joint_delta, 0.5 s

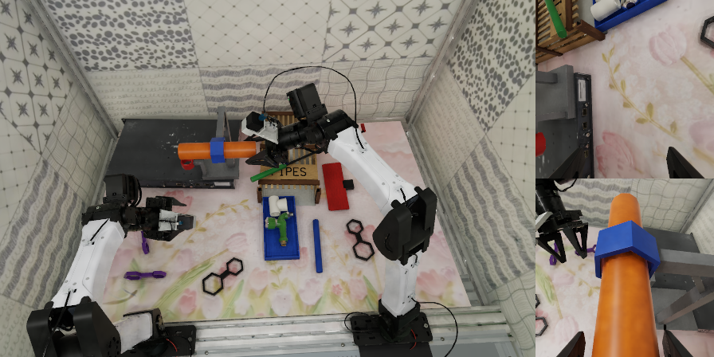R joints 28 110 115 -48 -46 -46, 379 35 302, 9 87 -48, 99 -2 15, 61. L joints 5 69 53 -48 35 104, 278 235 156, 39 -54 -75, -84 12 -52, 64. Camera -138 5 928, 57 -1 -82, -5 -100 -2

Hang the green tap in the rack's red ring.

R394420410325516328501 L110635555537262033492
